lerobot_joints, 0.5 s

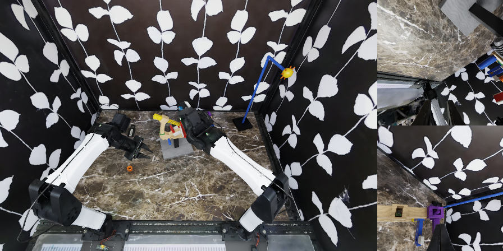R joints 42 92 91 -35 52 -26, 399 -118 332, 90 -24 -37, 14 -64 75, 0. L joints -16 86 80 -69 39 -75, 269 123 216, 3 -66 -75, 80 -43 41, 21. Camera -118 -48 892, 64 -1 -77, 0 -100 1
{"right_j1.pos": 42.4, "right_j2.pos": 91.7, "right_j3.pos": 91.4, "right_j4.pos": -34.7, "right_j5.pos": 51.8, "right_j6.pos": -25.5, "right_grip.pos": 0, "left_j1.pos": -15.5, "left_j2.pos": 85.8, "left_j3.pos": 80.4, "left_j4.pos": -69.1, "left_j5.pos": 39.0, "left_j6.pos": -74.5, "left_grip.pos": 23}

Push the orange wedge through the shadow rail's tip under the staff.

{"right_j1.pos": 42.9, "right_j2.pos": 108.8, "right_j3.pos": 108.9, "right_j4.pos": -51.1, "right_j5.pos": 62.3, "right_j6.pos": -19.7, "right_grip.pos": 0, "left_j1.pos": -15.5, "left_j2.pos": 85.8, "left_j3.pos": 80.4, "left_j4.pos": -69.1, "left_j5.pos": 39.0, "left_j6.pos": -74.5, "left_grip.pos": 23}
